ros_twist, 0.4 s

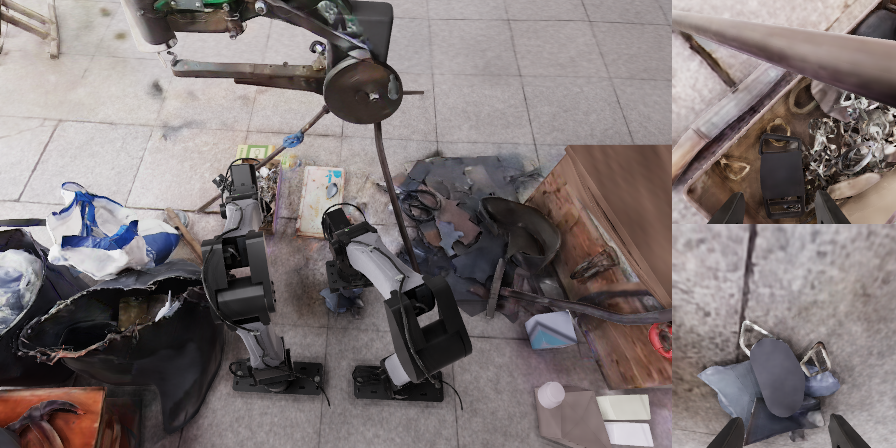R 215 -13 53, -1 1 -100, 22 -98 -2, 54. L 392 259 56, 40 24 -89, 71 -69 14, 46. Camera -96 10 965, 46 1 -89, 5 -100 1

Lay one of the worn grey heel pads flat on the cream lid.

right_twist: {linear: {x: 0.000, y: 0.003, z: -0.059}, angular: {x: 0.03, y: 0.00, z: -0.11}}
right_gripper: {position: 0.053}
left_twist: {linear: {x: -0.112, y: -0.018, z: 0.030}, angular: {x: -0.03, y: 0.33, z: -0.57}}
left_gripper: {position: 0.055}
